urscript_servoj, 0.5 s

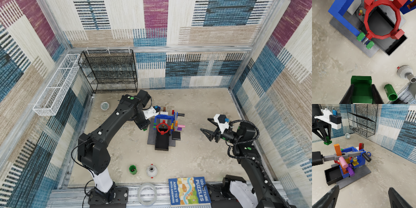R joints -11 50 27 2 -57 -19, 280 -214 223, 66 73 -21, 74 -67 -1, 73. L joints -29 101 96 -75 6 28, 312 114 181, 9 -17 -98, -84 -54 1, 24. Camera -112 48 915, 62 0 -79, -3 -100 -2
servoj([-0.1917, 0.8731, 0.4706, 0.0336, -0.9990, -0.3257]) # right
rq_move(51) # right
servoj([-0.5071, 1.7643, 1.6770, -1.3079, 0.1038, 0.4816]) # left
rq_move(189) # left

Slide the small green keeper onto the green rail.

servoj([-0.5757, 1.7012, 1.5927, -1.2726, 0.2222, 0.8605]) # left
rq_move(255) # left
